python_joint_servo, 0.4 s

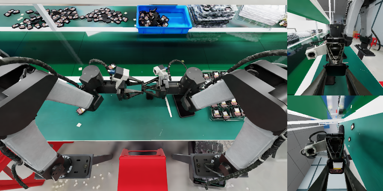R joints 24 118 38 79 -66 91, 293 -12 133, 0 100 0, -3 0 -100, 35. L joints -24 116 39 74 66 1, 294 8 134, -1 -100 -2, -100 1 2, 44. Camera 57 -2 562, 42 -1 -91, 0 -100 1
right.servo_j([0.416, 2.055, 0.667, 1.373, -1.152, 1.583])
right.gripper.move(0.035)
left.servo_j([-0.426, 2.032, 0.685, 1.300, 1.156, 0.024])
left.gripper.move(0.044)

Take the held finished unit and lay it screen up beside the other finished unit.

right.servo_j([0.389, 2.048, 0.650, 1.381, -1.179, 1.581])
right.gripper.move(0.048)
left.servo_j([-0.426, 2.032, 0.685, 1.298, 1.156, 0.025])
left.gripper.move(0.000)
